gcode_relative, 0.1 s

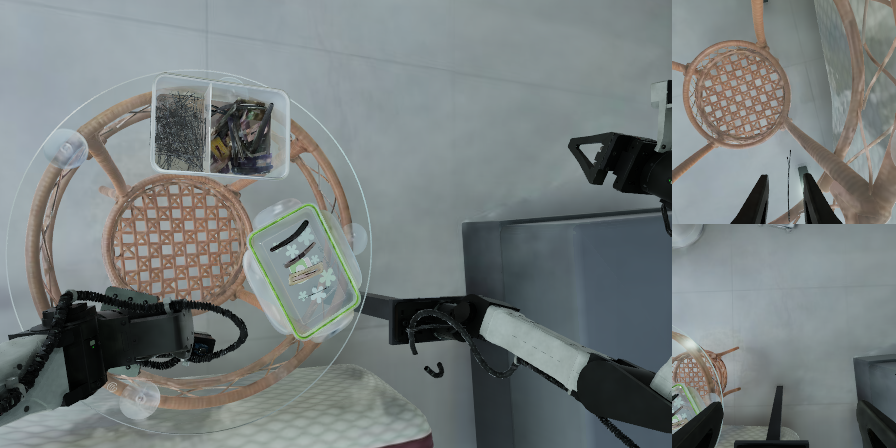R 274 -445 413, 47 0 -88, 0 -100 0, 94. L 21 121 114, -8 -37 -92, -97 23 -1, 25. Camera 142 202 898, 3 -44 -90, 1 -90 44

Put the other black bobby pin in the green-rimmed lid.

T1 G91 G1 X0.0 Y0.0 Z0.0 A0.0 B0.0 C0.0 S94.0
T2 G91 G1 X0.2 Y-0.3 Z0.2 A0.0 B0.0 C0.0 S0.0
